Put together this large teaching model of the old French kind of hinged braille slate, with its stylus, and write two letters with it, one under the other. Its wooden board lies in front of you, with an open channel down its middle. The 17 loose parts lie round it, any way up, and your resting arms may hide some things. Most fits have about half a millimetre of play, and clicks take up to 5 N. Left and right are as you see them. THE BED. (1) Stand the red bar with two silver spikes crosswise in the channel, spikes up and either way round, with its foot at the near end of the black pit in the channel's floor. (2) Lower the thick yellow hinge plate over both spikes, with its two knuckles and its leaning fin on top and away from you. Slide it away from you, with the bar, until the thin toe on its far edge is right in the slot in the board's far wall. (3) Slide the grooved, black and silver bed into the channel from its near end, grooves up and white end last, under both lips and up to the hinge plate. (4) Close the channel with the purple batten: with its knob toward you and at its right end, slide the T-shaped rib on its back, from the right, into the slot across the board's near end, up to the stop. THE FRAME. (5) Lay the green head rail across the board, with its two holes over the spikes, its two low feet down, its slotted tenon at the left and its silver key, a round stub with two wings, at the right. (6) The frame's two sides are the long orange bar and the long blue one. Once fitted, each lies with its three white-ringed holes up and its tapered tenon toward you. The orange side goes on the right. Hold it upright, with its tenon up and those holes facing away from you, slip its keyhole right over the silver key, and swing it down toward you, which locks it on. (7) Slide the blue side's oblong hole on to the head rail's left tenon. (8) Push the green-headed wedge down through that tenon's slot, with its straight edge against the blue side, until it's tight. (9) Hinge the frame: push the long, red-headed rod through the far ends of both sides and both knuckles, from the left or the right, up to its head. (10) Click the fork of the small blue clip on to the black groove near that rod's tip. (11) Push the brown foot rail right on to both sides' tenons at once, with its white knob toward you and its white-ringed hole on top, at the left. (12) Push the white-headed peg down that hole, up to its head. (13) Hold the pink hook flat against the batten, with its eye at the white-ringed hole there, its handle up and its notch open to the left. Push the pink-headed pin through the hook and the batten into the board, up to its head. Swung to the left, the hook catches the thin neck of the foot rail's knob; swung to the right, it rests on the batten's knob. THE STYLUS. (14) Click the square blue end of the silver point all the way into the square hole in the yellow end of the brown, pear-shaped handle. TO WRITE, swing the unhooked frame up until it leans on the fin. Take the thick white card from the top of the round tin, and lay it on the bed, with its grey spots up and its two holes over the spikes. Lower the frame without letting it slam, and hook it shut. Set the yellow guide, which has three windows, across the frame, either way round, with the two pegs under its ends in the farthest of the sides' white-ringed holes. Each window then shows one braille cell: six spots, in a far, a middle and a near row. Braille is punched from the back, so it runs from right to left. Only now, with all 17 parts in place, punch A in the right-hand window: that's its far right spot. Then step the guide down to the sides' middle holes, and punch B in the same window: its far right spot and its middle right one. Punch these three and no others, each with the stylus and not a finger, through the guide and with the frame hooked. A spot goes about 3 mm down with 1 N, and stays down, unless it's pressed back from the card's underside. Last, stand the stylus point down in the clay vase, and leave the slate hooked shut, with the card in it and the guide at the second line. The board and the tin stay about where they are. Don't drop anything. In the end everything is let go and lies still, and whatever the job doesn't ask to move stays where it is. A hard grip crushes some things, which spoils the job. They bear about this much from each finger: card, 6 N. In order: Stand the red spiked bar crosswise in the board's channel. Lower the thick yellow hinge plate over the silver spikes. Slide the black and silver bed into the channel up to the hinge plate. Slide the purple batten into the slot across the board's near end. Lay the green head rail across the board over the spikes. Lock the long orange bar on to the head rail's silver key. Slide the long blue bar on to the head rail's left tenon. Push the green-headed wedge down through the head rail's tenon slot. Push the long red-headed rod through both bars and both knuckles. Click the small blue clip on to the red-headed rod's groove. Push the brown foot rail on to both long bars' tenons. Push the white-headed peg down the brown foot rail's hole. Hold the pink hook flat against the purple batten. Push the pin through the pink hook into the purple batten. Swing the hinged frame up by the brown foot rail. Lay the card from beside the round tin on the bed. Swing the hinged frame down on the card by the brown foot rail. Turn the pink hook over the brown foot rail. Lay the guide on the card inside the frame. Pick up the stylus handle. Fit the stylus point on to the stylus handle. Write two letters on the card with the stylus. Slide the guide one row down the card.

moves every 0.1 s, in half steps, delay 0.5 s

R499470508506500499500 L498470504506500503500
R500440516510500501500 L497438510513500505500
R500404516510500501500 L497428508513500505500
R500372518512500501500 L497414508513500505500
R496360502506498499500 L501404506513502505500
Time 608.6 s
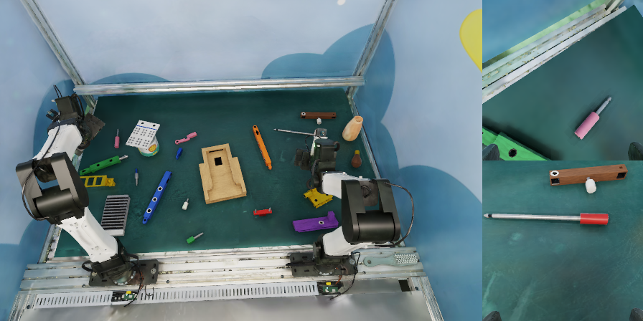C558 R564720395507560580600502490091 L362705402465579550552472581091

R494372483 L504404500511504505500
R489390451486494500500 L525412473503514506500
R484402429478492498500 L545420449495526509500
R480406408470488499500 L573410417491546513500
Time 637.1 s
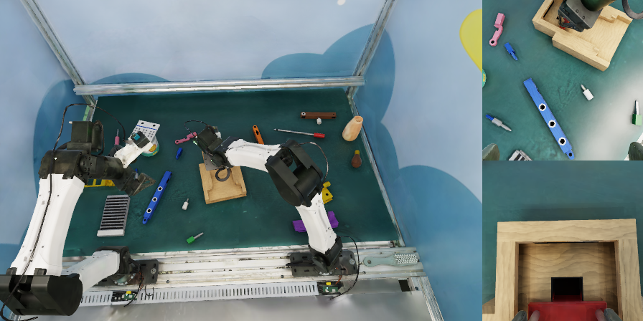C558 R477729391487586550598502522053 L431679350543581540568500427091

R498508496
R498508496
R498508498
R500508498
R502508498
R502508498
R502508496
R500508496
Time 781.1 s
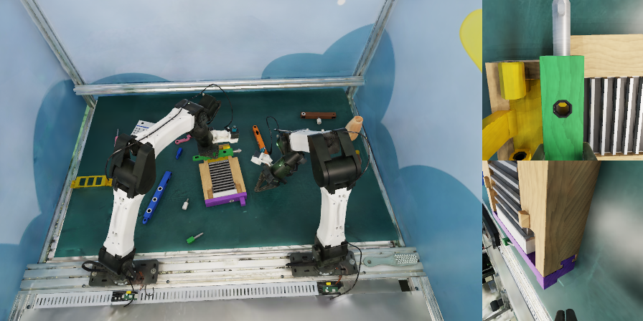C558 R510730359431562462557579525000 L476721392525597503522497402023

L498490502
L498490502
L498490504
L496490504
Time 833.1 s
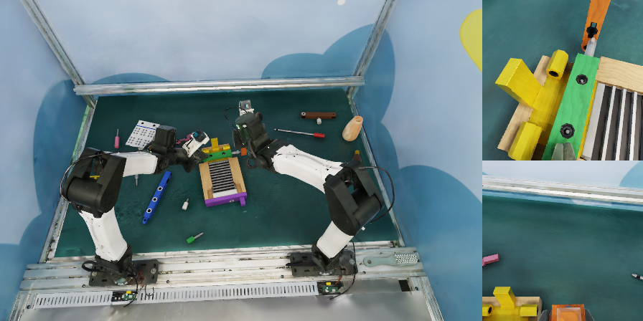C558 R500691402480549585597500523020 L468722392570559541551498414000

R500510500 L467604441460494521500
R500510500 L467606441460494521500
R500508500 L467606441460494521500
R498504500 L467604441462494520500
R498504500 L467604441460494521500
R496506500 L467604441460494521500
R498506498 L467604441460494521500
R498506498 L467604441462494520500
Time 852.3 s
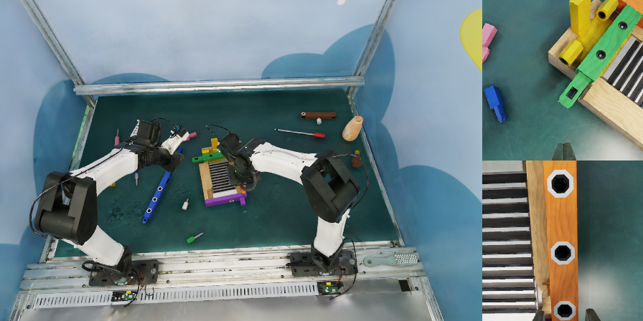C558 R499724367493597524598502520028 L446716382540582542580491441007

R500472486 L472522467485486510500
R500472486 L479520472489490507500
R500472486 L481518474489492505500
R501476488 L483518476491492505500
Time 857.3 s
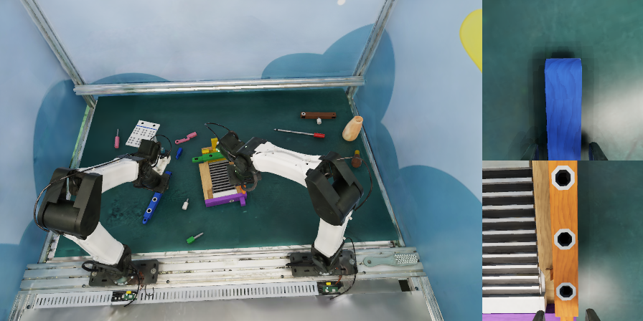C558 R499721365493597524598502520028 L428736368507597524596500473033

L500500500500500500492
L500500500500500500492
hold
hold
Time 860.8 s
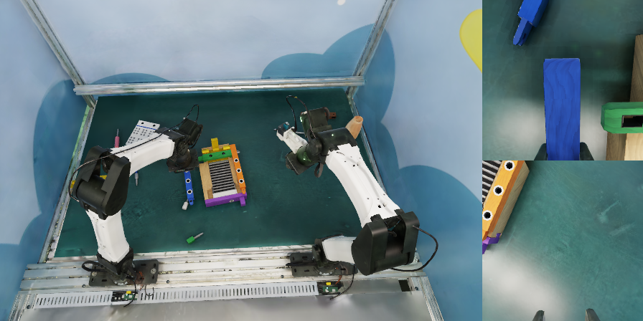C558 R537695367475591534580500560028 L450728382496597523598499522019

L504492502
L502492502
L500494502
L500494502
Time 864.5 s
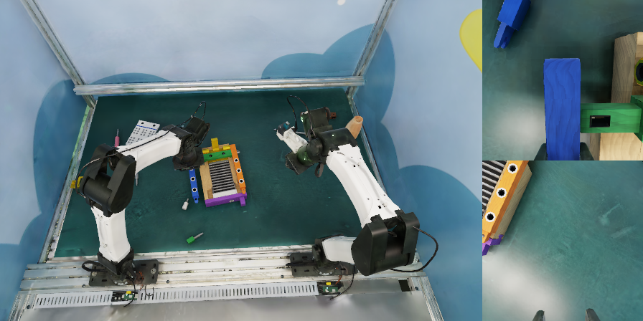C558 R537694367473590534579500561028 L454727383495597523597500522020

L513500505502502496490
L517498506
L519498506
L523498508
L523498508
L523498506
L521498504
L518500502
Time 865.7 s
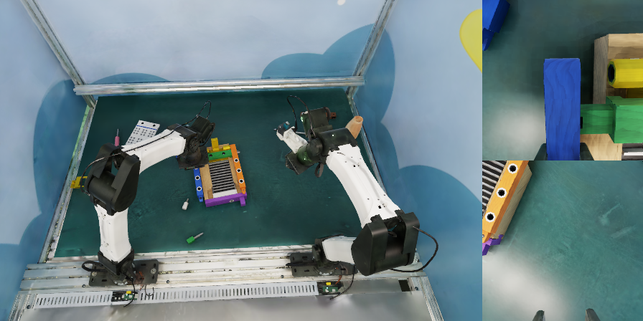C558 R537694367473590534579500561028 L458726384496597524598499522020

L517498504
L517498504
L510500503
L506502499500498500490
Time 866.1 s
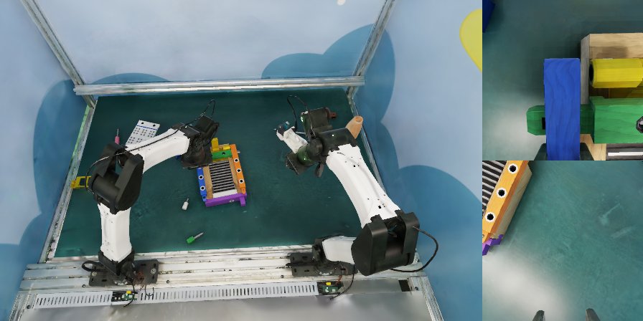C558 R537694367473590534579500561028 L461727385496597524598498521020

L506502499
L506502499
L504500502
L504500502
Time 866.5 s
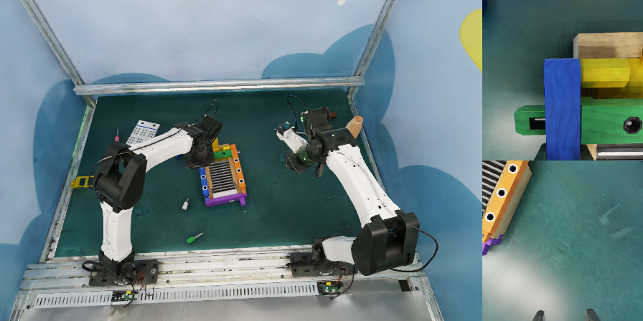C558 R537694367473590534579500561028 L463726385495597524597499522020

L504500502
L504500502
L504500502
L504500502
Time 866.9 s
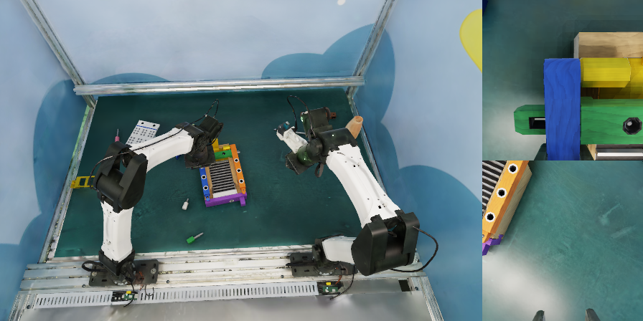C558 R537694367473590534579500561028 L463727385495597523597500523020

L504500502
L504500502
L504500502
L504500502
L504500502
L504500502
L504500502
L504500502
L504500502
L504500502
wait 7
R480506502502490502500 L492500499498500502514
R460514506504480504500 L481500496497498506509
R418532501505458508500 L481500496497498506506
R379548493503438512500 L473502493495496507500
R347564479504420516500 L479494490495498507500
R329566469504410520500 L483486488495498507500
R324562453507406525500 L484470484496498504500
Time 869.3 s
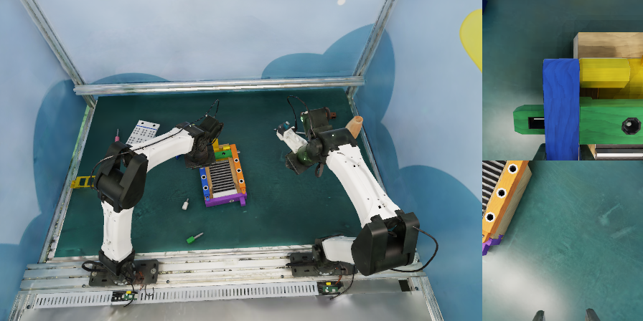C558 R536695367473590534579500562028 L464727385495597524597499523026

R322558441509404529500 L488456481
R328556423508404531500 L488452479
R333552410508404533500 L488450481
R336542398508404537500 L488456483
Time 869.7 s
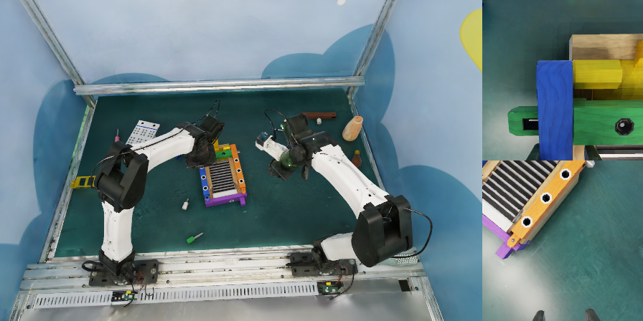C558 R520703364462589524557503582028 L464726385495597524597499523028

R339534389508406539500 L486460485
R358532383504412540500 L487464487
R374528383502418538500 L487466487
R405512406500436534500 L487466487
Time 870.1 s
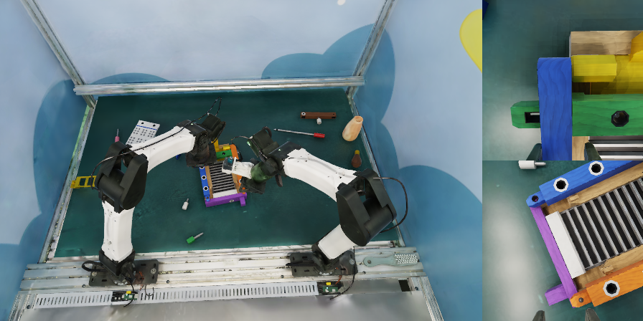C558 R494715353447585502512506599028 L464724385494597523597501522028

R429502425499450528500 L487466487
R462498452496470519500 L487466487
R482500468495482511500 L487470489
R489500477495488507500 L485480492
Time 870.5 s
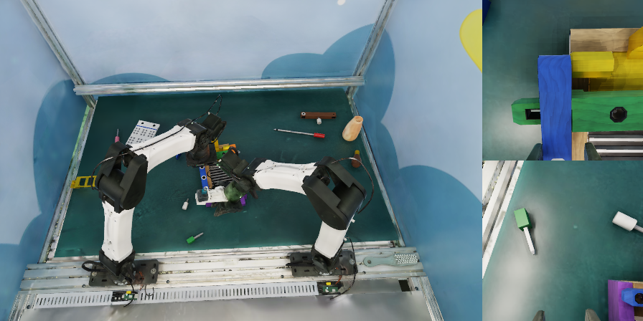C558 R473725334442578476466504594028 L464723384493597522597502522028

R492502479492490505500 L483498494
R494502479492492503500 L485508496
R494504479492492503500 L488510497
R496504480492492501500 L490510499
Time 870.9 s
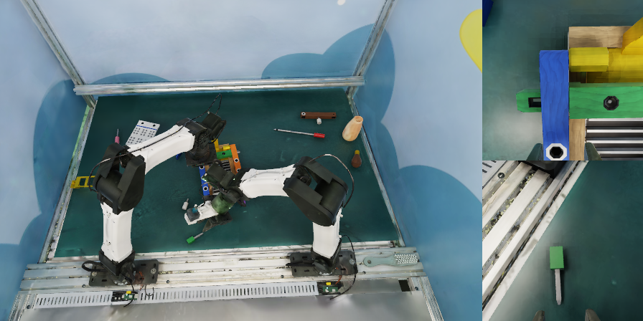C558 R465727324442573464447499585028 L465720384494597523597500522028

R496504480492492501500 L490510499
R496504480492492501500 L490510499
R496504480492494501500 L490510499
R496504480492494501500 L490510501
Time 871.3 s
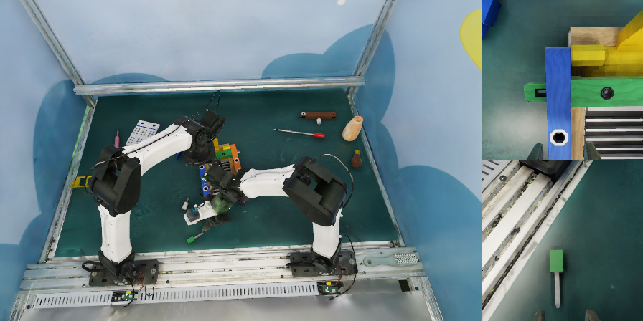C558 R465727324441572464446498584028 L464718383495597524597500523028

R496504480492494501500 L490510501
R496504480492494501500 L492510499
R496504480492494501500 L492510499
R496504482492494501500 L492510499
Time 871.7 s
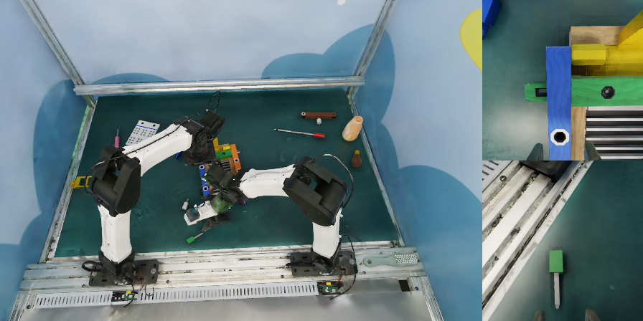C558 R465727324441572464445497584028 L464718383495597524597500523028

R496502486494496501500 L492510499
R499500492 L492510499
R498498496 L492510499
L494510499
L494510499
L494508499
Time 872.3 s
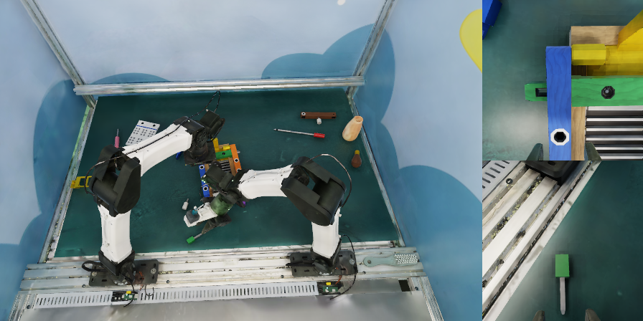C558 R465728322441571461444500583028 L464718383495597524597500523028

L494508499
L494510499
L494508501
L494508501
L494508501
L494508501
R498504500 L494508501
R496510498 L494508501
R492522497 L494508501
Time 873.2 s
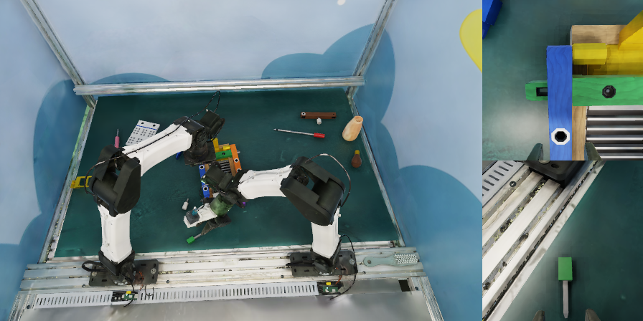C558 R464728321441570459443500582028 L464718382494597523597500523028

R489530495 L494508501
R494524497 L494508501
R496524496 L496508500
R498522496 L496508498
R498524496 L498508498
R499526494 L498508498
R500524496 L498508498
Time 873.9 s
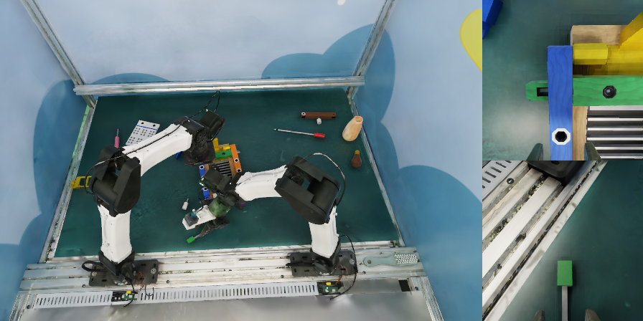C558 R463731321442570459442500582028 L464718383494597523597500523028

R502524498500504496500 L498508498
R504520500500506496500 L498508498
R504518500500506496500 L498508498
R504518500502504496500 L498508498
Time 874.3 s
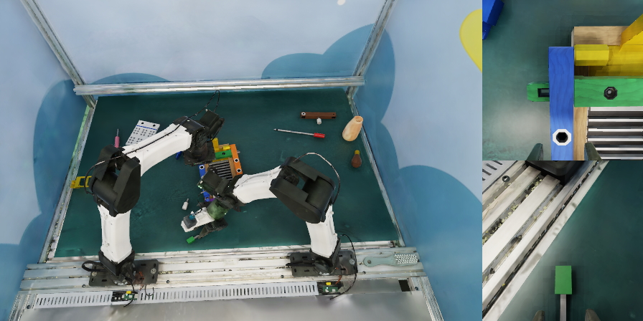C558 R461733320441569459442499581028 L464718383494597523597500523028

R504516500 L498508498
R506516501502504496500 L498506498
R506512503502504496500
R508512503502506496500
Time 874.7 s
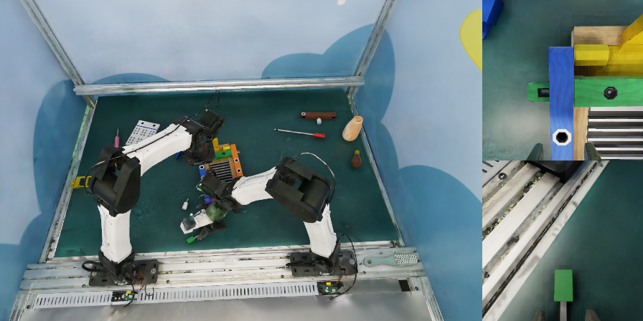C558 R461735319441569458442499581028 L464718383494597523597500523028

R508512503501506494500
R508512503501504494500
R508510503501504494500
R509510505501504494500
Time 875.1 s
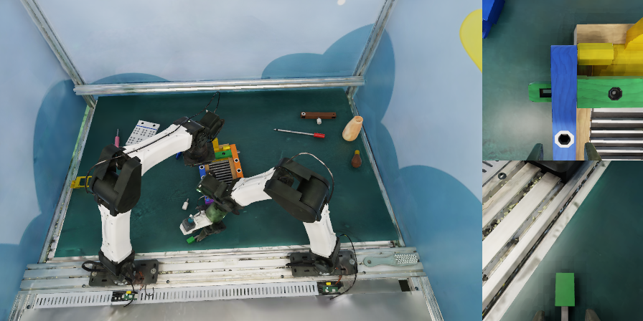C558 R460736319441569458442499581028 L463719382493597523597501523028

R509510505501504494500
R508510503501504494500
R508510503501504494500
R509510505501504494500
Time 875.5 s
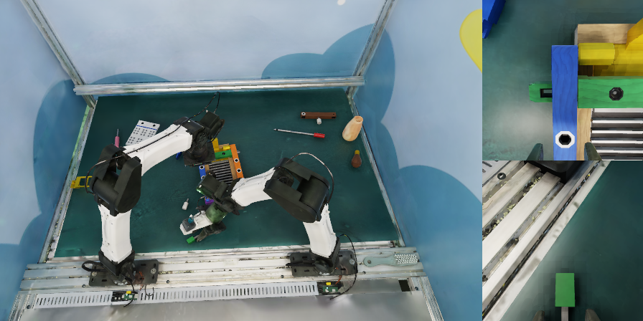C558 R460736319441569458442499581028 L463719382493597523597501523028

R509510505501504494500
R509510505502504496500
R509510505501504494500
R509510505501504494500
R509510505501504494500
R508512503501504494500
R509510505501504494500
R508510503502504496500
R508510503501504494500
R509510505502504496500
R509510505502504496500
R509510505502504496500
R508510503501504494500
R504506502502502498500
R498498500500500500500
R500502502
R502504504500502498500
R505506506502504496500
R507508507502506496500
R507508507502504496500
R507506507502504496500
R505506508
R505506508
R505506508
R505506508
R505506508
R505506506
R504504504
R504504502
R504502502
R504502500
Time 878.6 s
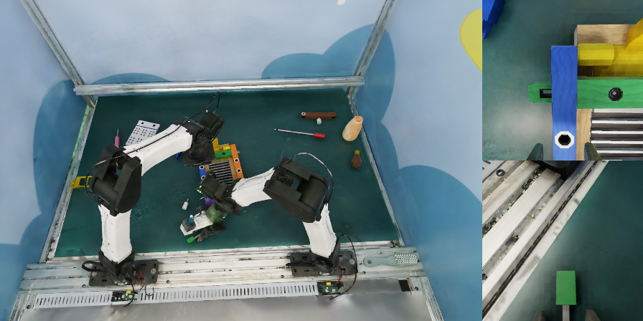C558 R460737319441569459442500582027 L463719382493597523597501523028

R504502500
R504502500
R504502500
R504502500
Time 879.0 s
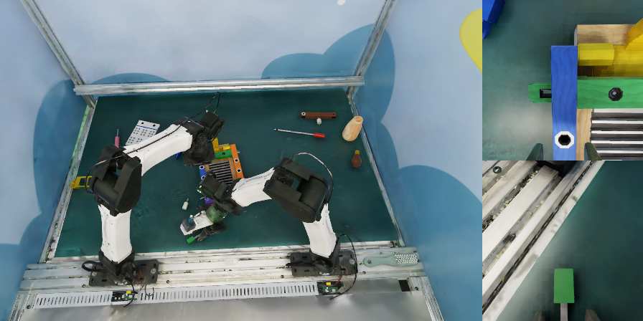C558 R461737319441570459443500582027 L463719382493597523597501523028

R504502500
R504502500
hold
hold
R502500500500500500492
R500500500500500500492
R500500500500500500485
R500498502500500500487
R498498500500500500490
R498498502500500502494
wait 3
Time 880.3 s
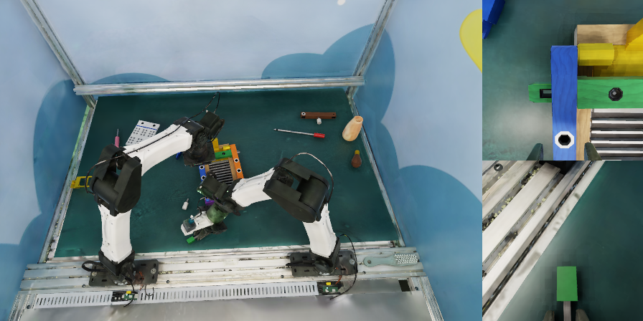C558 R461737319442570459443500582010 L463719382493597523597501523028

hold
hold
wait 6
R488476503503500506497 L502494502497498490500
R481454508505500511497 L504490504494494483500
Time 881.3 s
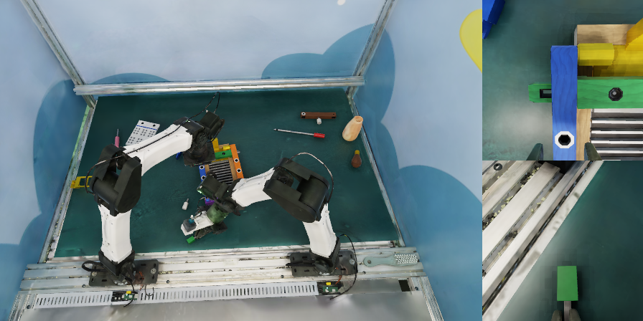C558 R461738319442570459443500582004 L463719382493597523597501523028

R491448509507502511497 L516472502487488459500
R501442512507504511497 L527454503481482442500
R516426534516514520497 L543420503479478420505
R532420557523524528497 L557384506479478404505
R548404589537536540497 L563342505480480392505
R547386615550546553497 L563318505479484386500
R543370634559552560497 L554302500479490388500
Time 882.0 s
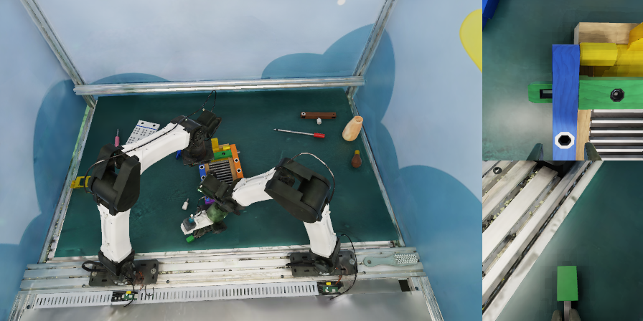C558 R461735320440570460443498582004 L463720382500598518596495526028

R534360645563554563497 L545296493480494390500
R525352654565554561497 L541312487485502403500
R522348659567554561497 L534326484490506415500
R521342667567552559497 L538368482497508436500
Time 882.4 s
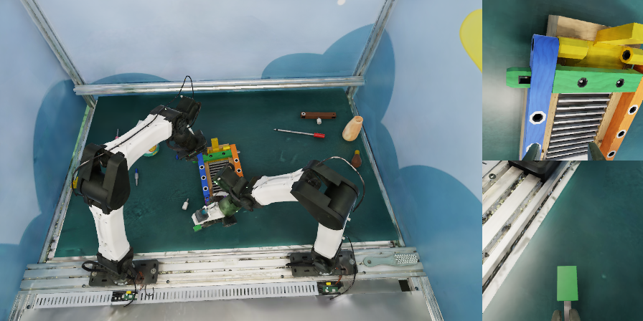C558 R469726328428565476455484588004 L466709385536593509583463542033

R521338671567552559497 L540400481501508454500
R528346660564548553497 L538426484504508467500
R530350646560544550497 L535444486506508477500
R527356614555534544497 L528454485504506481500
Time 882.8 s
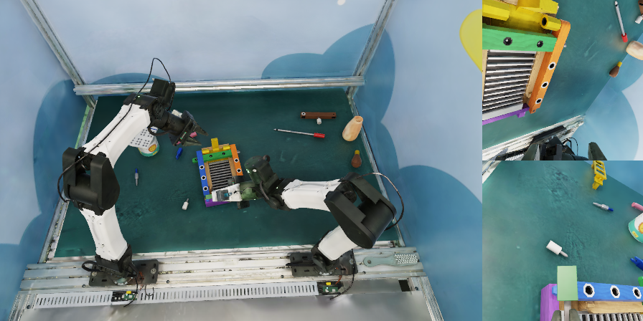C558 R477711349412546513488452587004 L469689387572569506556436552034

R523366584549528539497 L525458485504506483500
R515404545533518526497 L517460486502506486500
R508436521522512518497 L512460485502506486500
R506450513516508514497 L512460485502506486500
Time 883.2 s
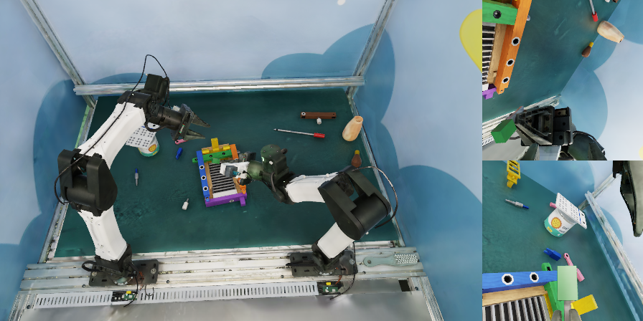C558 R482698373412521543519433572004 L472680387583556505545429554034

R503458512513506513497 L512460485502506486500
R503462512511506511497 L512460485502506486500
R503464512509506509497 L512460485502506486500
R505464511509506509497 L512460485502506486500
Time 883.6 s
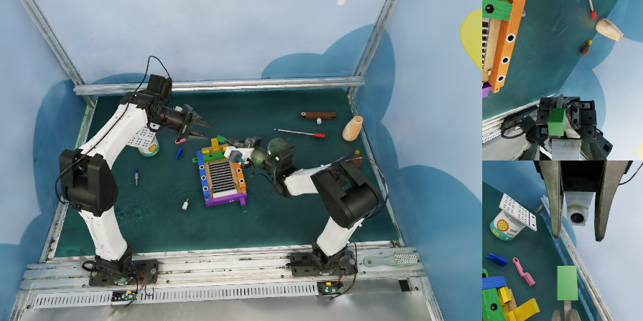C558 R485688384416503555535426558004 L474681387583555504544429554034

R503464512509506509497 L510462485505506487500
R503464512509506509497 L511464487505506489500
R503464510509506509497 L509464487505504489500
R503464510509506509497 L509466487505504489500
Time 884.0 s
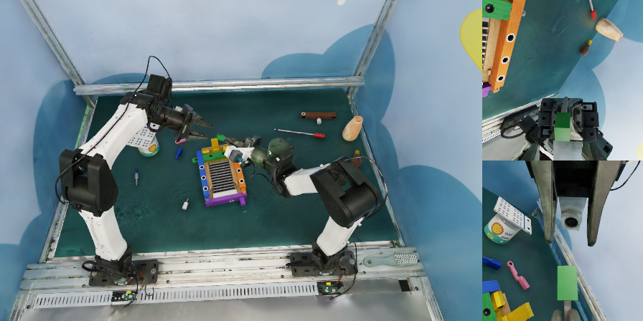C558 R485687384416501555536425556004 L474680387584555504544429555034

R503464510509506509497 L509466487505504489500
R503464510509506509497 L509466489505504489500
R503464510509506509497 L509468489505504489500
R503464510509506509497 L509468489505506489500
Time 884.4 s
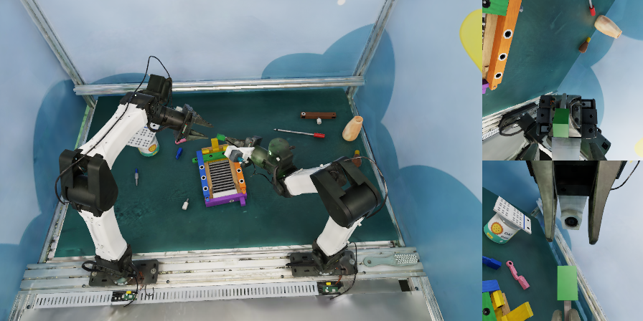C558 R486687384416501555536425556004 L475680386584554503543429555034

R501468508507504507497 L509468489505506489500
R501474506507502505497 L509468489505506489500
R498478504505500506497 L509468489505504489500
R498478504506500503497 L509468489505504491500
R498480502504500504497 L509468491505504491500
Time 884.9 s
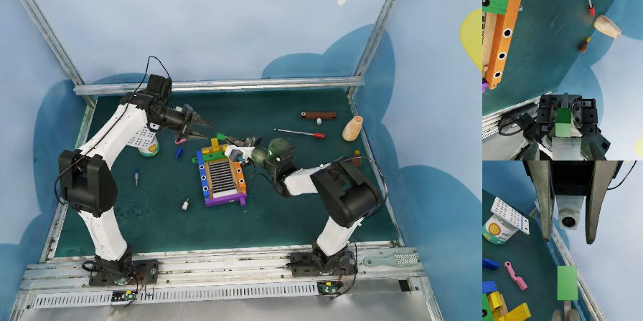C558 R486686385417499556538425555004 L475680386584554504543429555034

R498480504 L509468491505504491500
R498482504 L507468491505504491500
R498482504 L507468491505504491500
R498482504 L507468491505504491500
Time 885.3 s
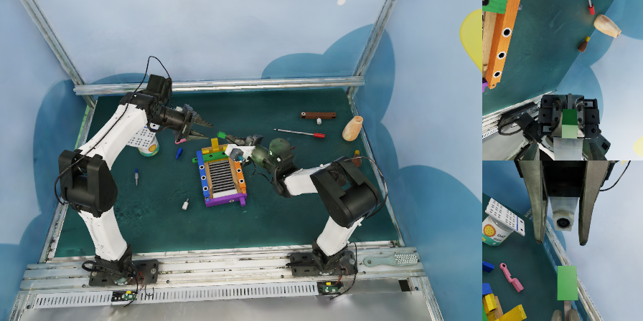C558 R486685385418497557539425554004 L475679386585553503543428555034

R498482504 L507468491505504491500
R498482504 L507468491505504491500
R498484502 L507470491505504491500
R500488502 L505474493505504493500
R500492500 L504484498504502496500
R500492500 L502492502
R500492500 L502492502
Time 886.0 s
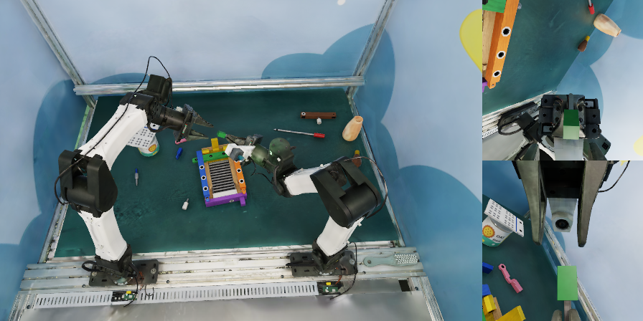C558 R486684385418497557540425553004 L475679386585553503543428555034

R500498498 L505506506500500500500
R500506498500500500497 L507518507498498502500
R502506498 L517518506498498500500
R500508498 L525520507500498498500
